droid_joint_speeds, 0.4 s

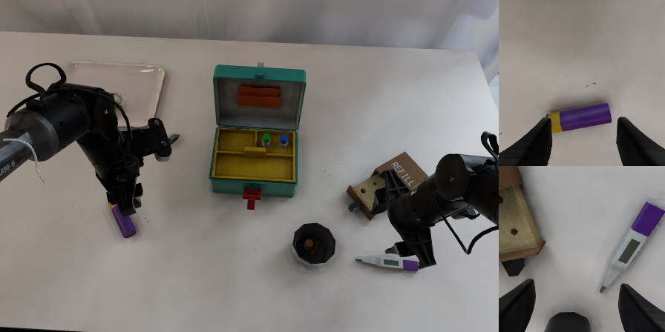R joints 2 88 -44 12 47 74, 243 -227 74, 4 14 -99, -96 -27 -7, 66. L joints -15 94 -61 -4 62 55, 282 233 107, -5 -1 -100, -91 -41 5, 49. Camera 6 10 693, 50 2 -87, 5 -100 1

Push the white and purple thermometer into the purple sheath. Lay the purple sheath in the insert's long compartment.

[-0.55, -0.12, 0.23, 0.19, 0.05, -0.20, 0.34, -0.07, -0.06, 0.13, 0.11, -0.10, 0.36, 0.50]
